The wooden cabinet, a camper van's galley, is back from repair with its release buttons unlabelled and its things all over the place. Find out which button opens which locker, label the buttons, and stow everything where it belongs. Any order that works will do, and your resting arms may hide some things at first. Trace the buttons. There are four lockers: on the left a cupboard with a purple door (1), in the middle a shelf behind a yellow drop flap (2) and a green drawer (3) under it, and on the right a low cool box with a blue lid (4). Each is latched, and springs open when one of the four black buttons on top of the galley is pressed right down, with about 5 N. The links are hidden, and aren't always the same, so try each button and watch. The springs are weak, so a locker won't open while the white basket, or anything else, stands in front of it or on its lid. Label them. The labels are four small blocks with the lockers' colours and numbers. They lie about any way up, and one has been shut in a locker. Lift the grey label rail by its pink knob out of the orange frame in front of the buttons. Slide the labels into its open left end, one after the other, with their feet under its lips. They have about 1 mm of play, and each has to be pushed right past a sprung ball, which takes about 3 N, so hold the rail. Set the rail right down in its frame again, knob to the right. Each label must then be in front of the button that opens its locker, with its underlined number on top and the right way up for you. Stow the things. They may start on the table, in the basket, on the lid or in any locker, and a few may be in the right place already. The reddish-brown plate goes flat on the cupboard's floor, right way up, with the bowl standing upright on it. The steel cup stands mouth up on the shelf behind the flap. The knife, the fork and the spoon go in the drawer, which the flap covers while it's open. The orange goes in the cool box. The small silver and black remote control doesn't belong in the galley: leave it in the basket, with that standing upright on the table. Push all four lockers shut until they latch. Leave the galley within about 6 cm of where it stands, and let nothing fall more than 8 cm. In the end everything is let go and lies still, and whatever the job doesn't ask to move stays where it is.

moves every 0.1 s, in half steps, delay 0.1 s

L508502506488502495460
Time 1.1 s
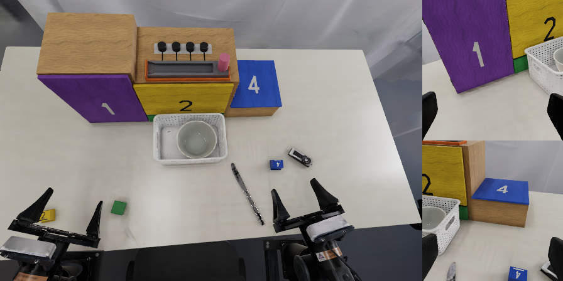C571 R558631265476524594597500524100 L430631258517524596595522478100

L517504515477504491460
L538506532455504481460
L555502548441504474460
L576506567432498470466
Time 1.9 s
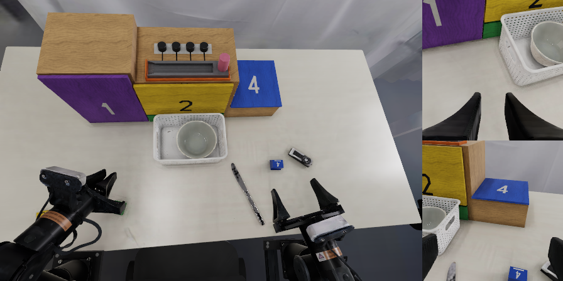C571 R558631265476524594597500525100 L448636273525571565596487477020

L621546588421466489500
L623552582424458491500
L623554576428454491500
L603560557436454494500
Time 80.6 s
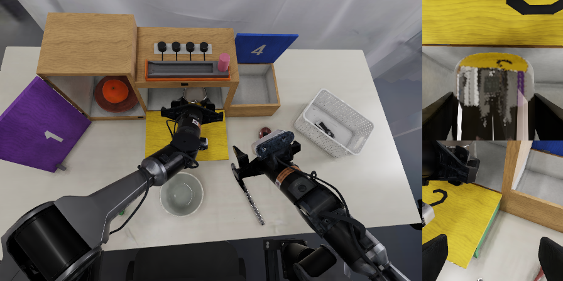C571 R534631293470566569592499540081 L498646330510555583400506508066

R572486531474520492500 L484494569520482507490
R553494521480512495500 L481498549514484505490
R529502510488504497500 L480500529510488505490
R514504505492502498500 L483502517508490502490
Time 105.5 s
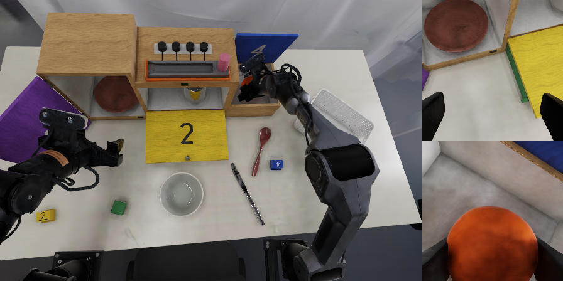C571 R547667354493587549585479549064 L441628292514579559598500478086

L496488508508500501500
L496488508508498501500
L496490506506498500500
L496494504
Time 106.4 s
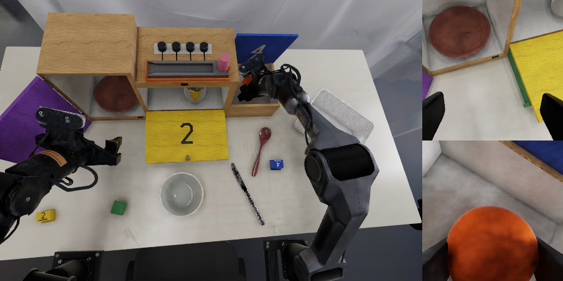C571 R547667354493587549584479550064 L440626293513577562598501478086

R500502500498500500522 L500500500500500500495
R500500500498500500513 L500500500500500500492
L500500500500500500492
L500500500500500500492
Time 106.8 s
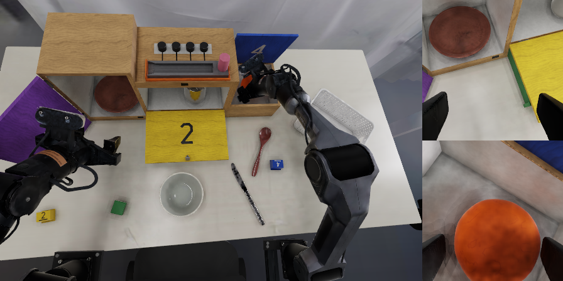C571 R547667354493587549584479550086 L440626293513577562598501478078

L500500500500500500492
L500502500500500500492
L500502500500500500492
L500500500500500500492
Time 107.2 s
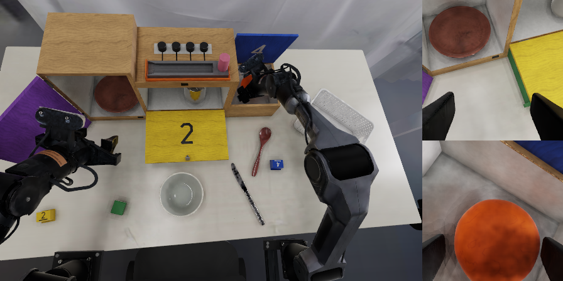C571 R547667354493587548584479550086 L440627293513577562598501478066

L500500500500500500492
L500500500500500500492
L500500500500500500492
L500500500500500500492
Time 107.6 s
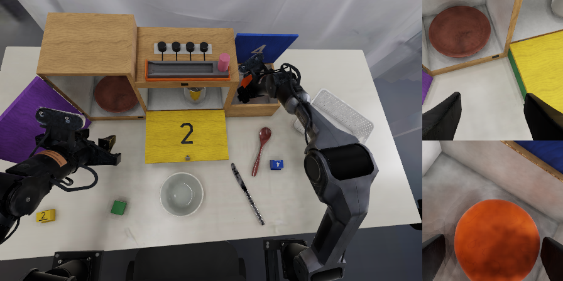C571 R547667354493587548584479550086 L440627293513577562598501478054

L500500500500500500492
L500500500500500500492
L500500500500500500492
L500500500500500500492
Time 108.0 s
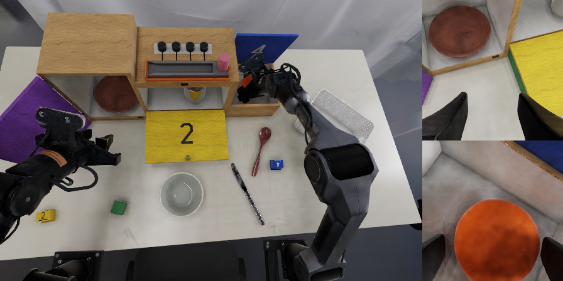C571 R547667354493587548584479550086 L440627293513577562598501478042

L500500500500500500492
L500500500500500500492
L500500500500500500492
L500500500500500500494
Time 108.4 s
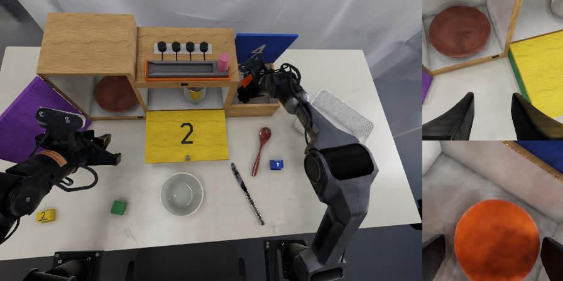C571 R547667354493587548584479550086 L440627293513577562598501478030

hold
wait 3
R501482488 L511508491499512508500
R504462476 L519514479499522518500
R504440464 L534528462498542534500
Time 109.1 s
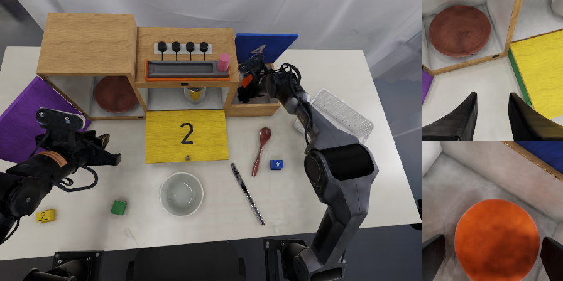C571 R547666354493587548584479550086 L440627292513578562597502477026

R505426456 L547538447497558546500
R506420440501510510500 L552546435497570552500
R507420426503520520500 L553550429496574556500
R504424400504524524500 L553550427496574556500
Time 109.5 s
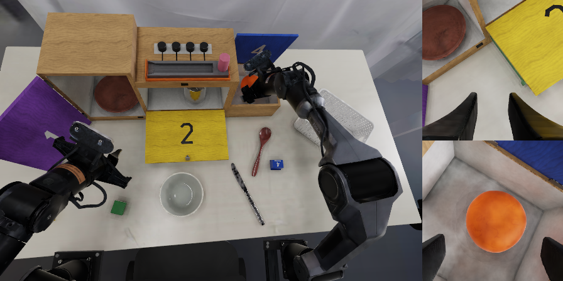C571 R547654347493587549585480549086 L448632285514580558582523448026

R501428384504524524500 L551550429498574556500
R498430374507520522500 L549550429499576554500
R494432369509518521500 L547550429501576552500
R492434369511516521500 L545552429501578552500
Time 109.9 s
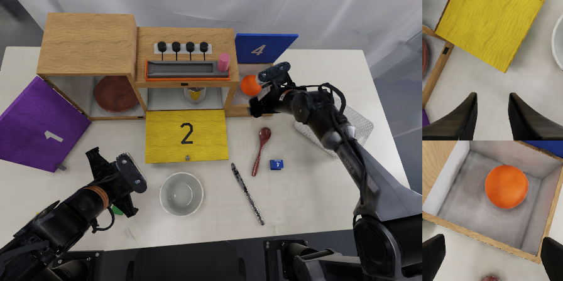C571 R549642327489585552592489538086 L457638275514584553544543421026

R490436371513514521500 L545556429501576554500
R493446387513510519500 L543556429503576554500
R494456403513508517500 L541556426503576552500
R494468430509508515500 L539554428505576552500
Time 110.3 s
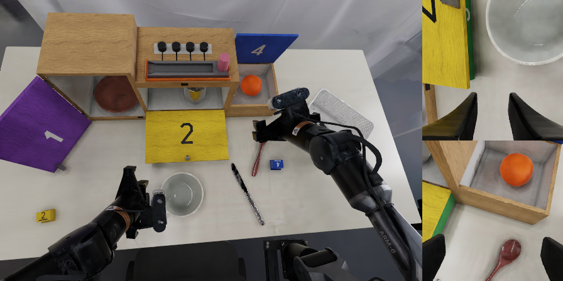C571 R548631307484580558595495532086 L467645264514586549495550414026

R495478450507506512500 L537554428507576551500
R498490472503504508500 L530550438507568547500
R499498484 L523544445507560541500
R499502492 L512534461506544532500
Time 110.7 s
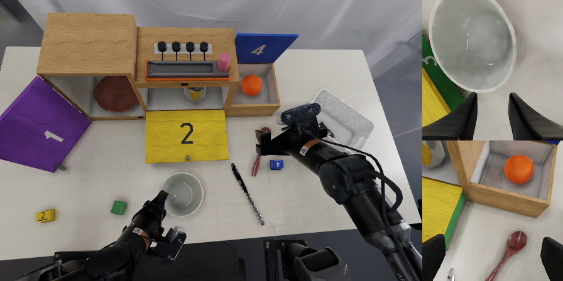C571 R547627300482576562595499530086 L476653253515587547450547427026

R498504494 L506526470504532526500
R498504494 L499518484503518518500
R498504494 L493512492501508514500
R498504496 L490508497501504510500
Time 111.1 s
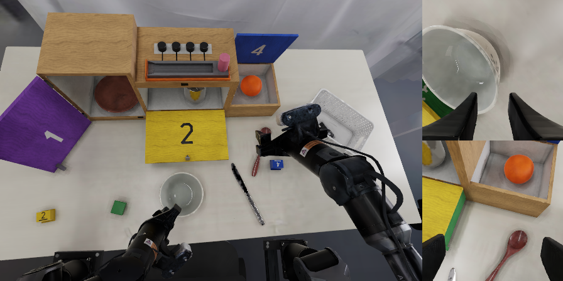C571 R547627299482576562596499529086 L479656248515588546435543438026

R498502498 L490508499501502510500
L490508499501502510500
L490506497501502508500
L492504499502502506500
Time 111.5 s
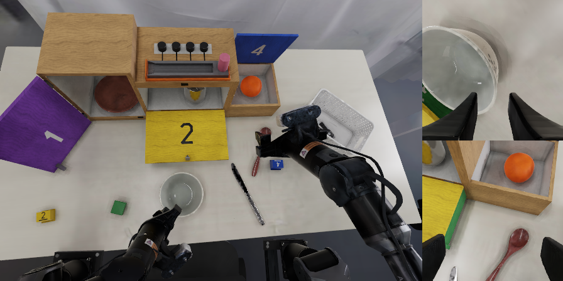C571 R547628299481577561596500529086 L478656248513588546433542439026

L494502500
L496502500
hold
hold
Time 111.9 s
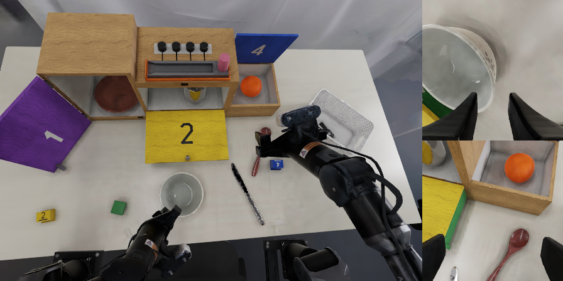C571 R547628299481577561596500529086 L478656248512588546432541439026

hold
L499522508
L499542516
L501550522
L508546525
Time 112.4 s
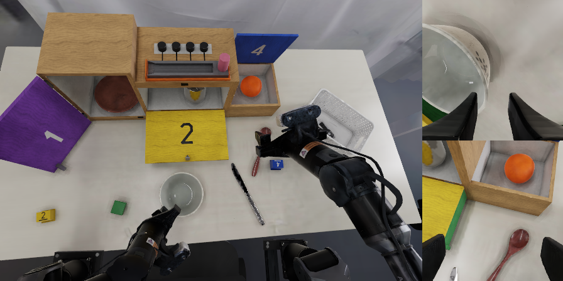C571 R547628299481576562596500529086 L476661249509588547430539440026

L513538523498498494500
L513536521498496494500
L511522513498496496500
L508510506498496496500
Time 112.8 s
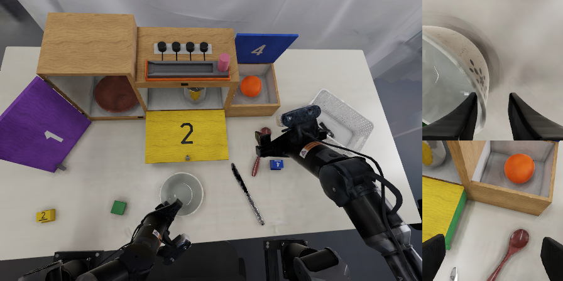C571 R547628299481576562596500529086 L477667253509588547430539440026

L506502502
L508500502498498494500
L506500502498498494500
L506500502498498494500
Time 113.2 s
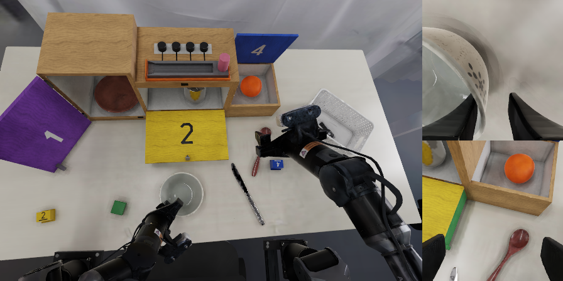C571 R547628299481576562596500529086 L477668253509588547430539440026

L504500500
hold
hold
hold
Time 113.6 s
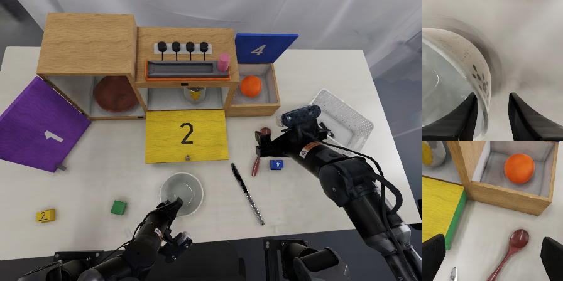C571 R547628299481576562596500529086 L478668253511588546431540439026

hold
L500498500500500500474
L500498500500500500474
L500498500500500500488
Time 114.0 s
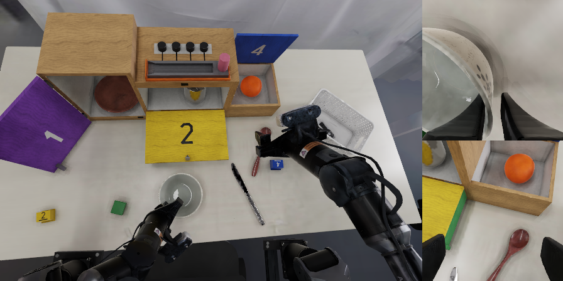C571 R547628299481576562596500529086 L478668253511588546431540439009

hold
hold
hold
L502480500
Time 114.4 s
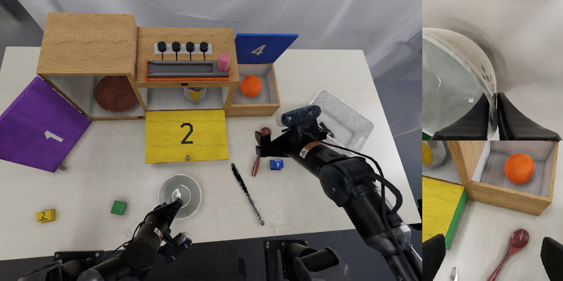C571 R547628299481576562596500529086 L478668253511588546431540440005

L504462500
L506452502
L504450504
L504464504
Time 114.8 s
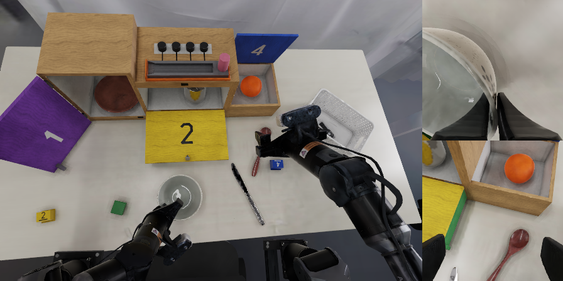C571 R547628299481576562596500529086 L478664252511588545431539440005

L502478504
L504486504
L506490504
L506490504
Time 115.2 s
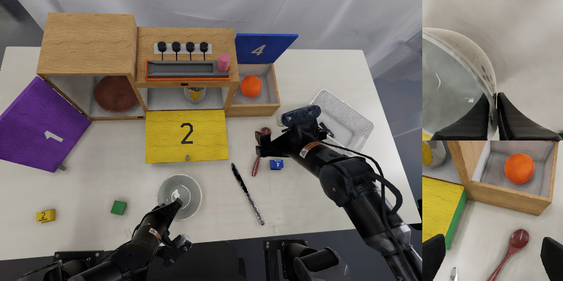C571 R547628299481576562596500529086 L477662252510589545430539440005

L506488504
L506490504
L504494502
hold
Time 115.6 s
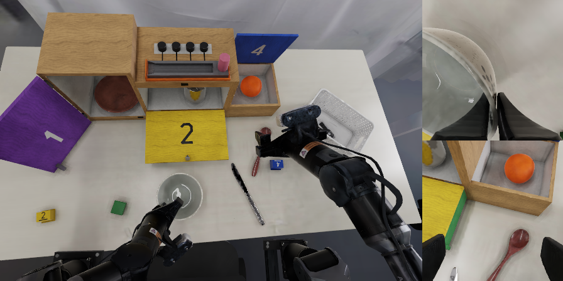C571 R547628299481576562596500529086 L478661253511588546431540440005

hold
hold
L485480509502498498496
L473460516504498496496
L444432537508494497496
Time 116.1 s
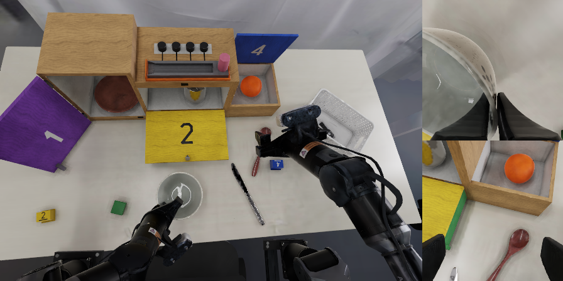C571 R547628299481576562596500529086 L478659254512588547432542439005

L421418551508492499496
L401428574506482502496
L396444592502474504496
L395468606500470504496
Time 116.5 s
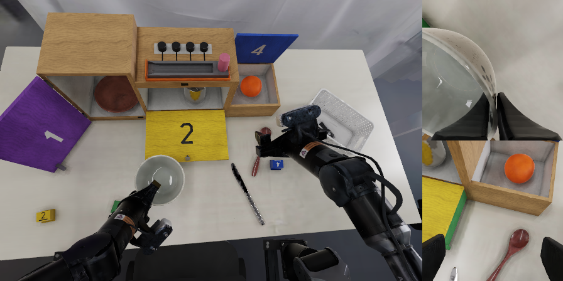C571 R547628299481576562596500529086 L464646264508586551439545435005

L397482612498470502496
L399496616498472502496
L404504620498476500496
L410510627500482500496
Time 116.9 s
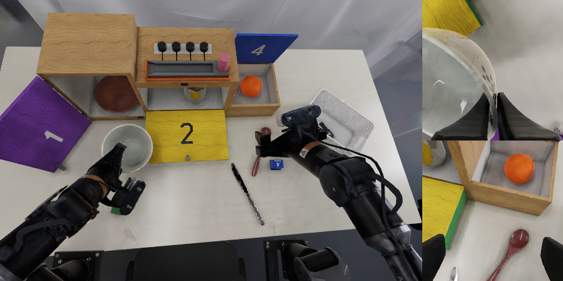C571 R547628299481576562596500529086 L445643281495587549452541422005

L414512631502488500496
L433514638504494500496
L449514645506500500496
L471516648508504499496
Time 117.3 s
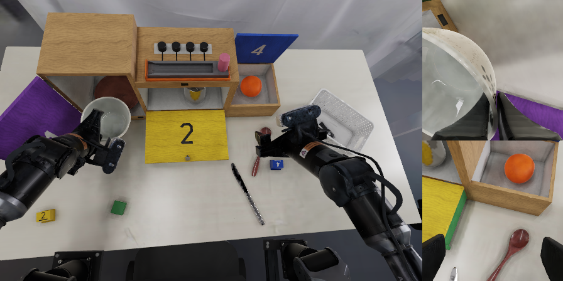C571 R547628299481576562596500529086 L430646301490588546460539417005

L484516651510508499496
L493520636508508497496
L494522620506508498496
L497528584502508498496
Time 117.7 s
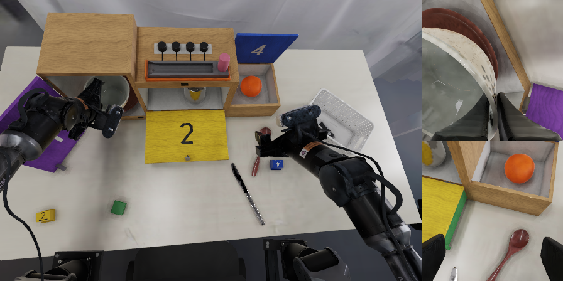C571 R547628299481576562596500529086 L427649324491587548458540419005

L499532554498506498496
L500534526
L501534514
L501522508
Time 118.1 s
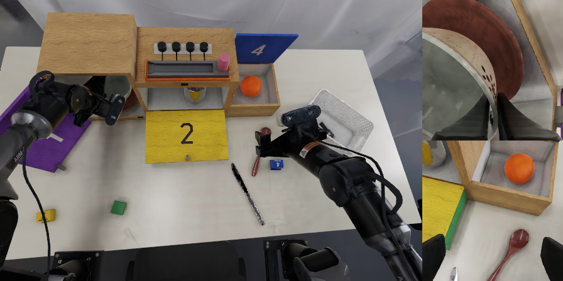C571 R547628299481576562596500529086 L426654332493588547456539419005

L501512510
L501504510
L501502510
L501504508
L501504508
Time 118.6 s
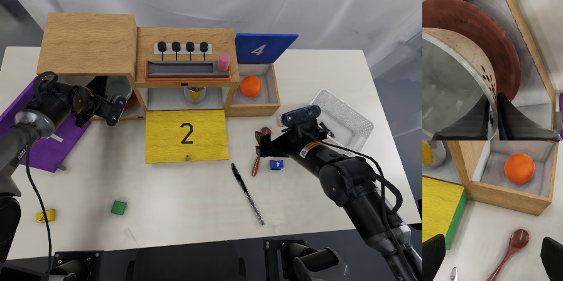C571 R547628299481576562596500529086 L426656332493589546456539419005

L500504506
L500504504
hold
hold
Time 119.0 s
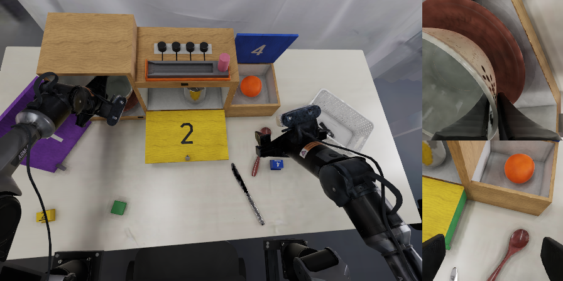C571 R547628299481576562596500529086 L426657333494588547456540420005

hold
hold
R500500500500500500495 L500500500500500500517
R500500500500500500495 L500500500500500500517
R500500500500500500492 L500500500500500500512
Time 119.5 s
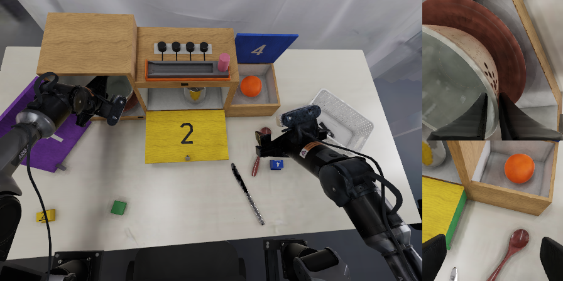C571 R547628299481576562596500529083 L427656333494587548456541420014

R500500498500500500492 L498502496
R500500500500500500492 L498502494
R500500500500500500492 L498502496
R500500500500500500492 L500502496
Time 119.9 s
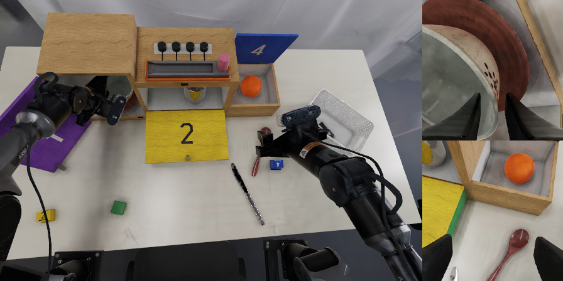C571 R547628299481577562596500529072 L427656333494587549456541420020

R500498500500500500492 L500502496
R500498500500500500492 L500502496
R500500500500500500492 L500502496
R500500500500500500492 L500502496
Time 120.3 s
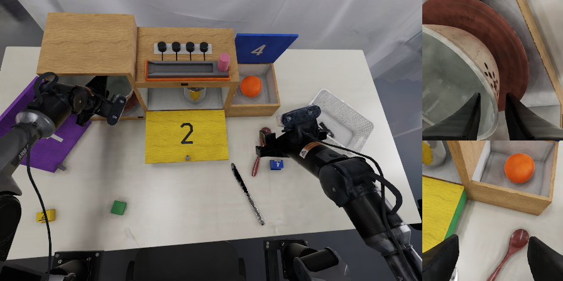C571 R547628299481577562596500529060 L427656333494587549456541420020

R500500500500500500492
R500500500500500500492
R500500500500500500492
R500500500500500500492
